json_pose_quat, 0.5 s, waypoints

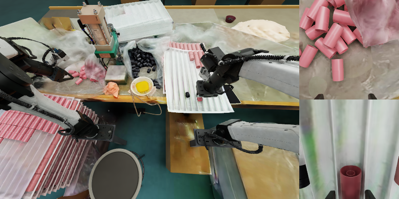R 190 -231 85, 9 2 -100, 3 -100 -2, 32. L 278 489 106, 42 -23 -88, -49 -87 -1, 49. Camera -86 1 555, 46 5 -89, 5 -100 -3
{"right": {"position": [0.190, -0.231, 0.085], "rotation": [0.011, -0.999, -0.012, -0.045], "gripper": 0.032}, "left": {"position": [0.278, 0.489, 0.106], "rotation": [0.057, 0.937, -0.249, 0.240], "gripper": 0.049}}

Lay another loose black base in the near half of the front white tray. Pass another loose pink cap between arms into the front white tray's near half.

{"right": {"position": [0.185, -0.236, 0.110], "rotation": [-0.001, -0.999, -0.009, -0.036]}, "left": {"position": [0.287, 0.506, 0.068], "rotation": [0.053, 0.954, -0.210, 0.207], "gripper": 0.048}}
